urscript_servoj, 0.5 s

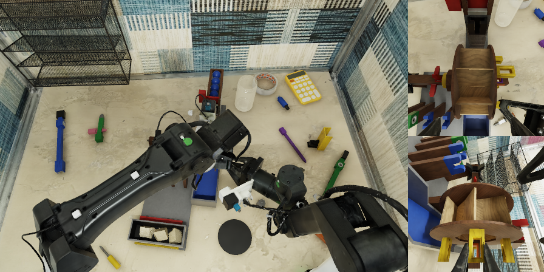R joints 14 98 18 73 -38 -83, 330 -119 122, 62 78 -11, 22 -4 97, 17. L joints -56 121 122 -68 -22 -42, 332 -63 197, 51 -9 -86, -17 -99 0, 80. Camera 19 -46 827, 49 -2 -87, -5 -100 -1
servoj([0.2393, 1.7038, 0.3136, 1.2779, -0.6595, -1.4493]) # right
rq_move(209) # right
servoj([-0.9773, 2.1104, 2.1351, -1.1908, -0.3925, -0.7264]) # left
rq_move(38) # left

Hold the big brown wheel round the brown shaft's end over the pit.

servoj([0.2393, 1.7046, 0.3091, 1.2789, -0.6594, -1.4488]) # right
rq_move(255) # right
servoj([-0.9662, 2.1104, 2.0721, -1.0907, -0.4001, -0.7001]) # left
